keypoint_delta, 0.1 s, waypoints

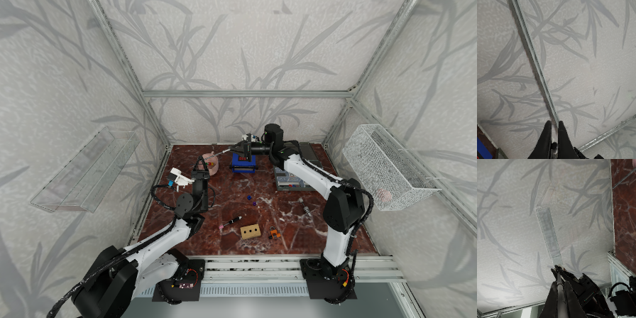R -37 476 447, -99 10 9, 8 97 -25, 5. L -154 461 379, -7 -36 93, 28 -90 -33, 5. Camera 798, -1 77 63, 100 1 0

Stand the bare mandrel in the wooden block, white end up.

R500501502500504495499494498 L501500500501488496494512505
